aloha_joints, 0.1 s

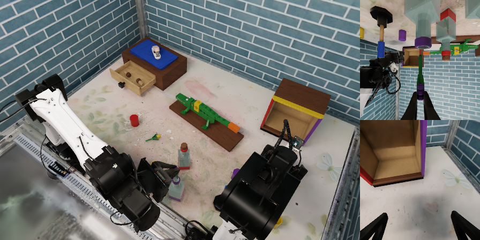R joints -6 90 22 41 2 1, 381 -352 82, 88 -13 -45, -15 -99 -1, 94. L joints -98 108 86 -55 -61 104, 87 -103 195, 85 -24 -47, 26 96 -2, 10. Camera -164 -296 817, 51 35 -78, 57 -82 0
[-1.713, 1.891, 1.508, -0.952, -1.067, 1.813, 0.11, -0.107, 1.570, 0.386, 0.711, 0.035, 0.024, 1.00]

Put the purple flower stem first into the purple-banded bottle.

[-1.714, 1.884, 1.464, -0.914, -1.078, 1.828, 0.05, -0.107, 1.570, 0.386, 0.711, 0.035, 0.024, 1.00]
